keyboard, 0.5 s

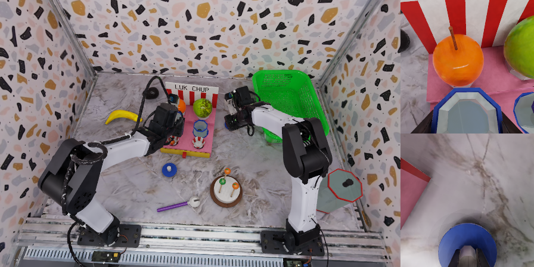R 153 815 559, -16 90 42, 92 -2 39, 15. L -84 733 516, 18 61 77, 97 1 -24, 54. Camera 843, 2 85 53, 100 -2 0

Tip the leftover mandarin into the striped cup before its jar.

R> x7 L> f7 w1 i1 x6
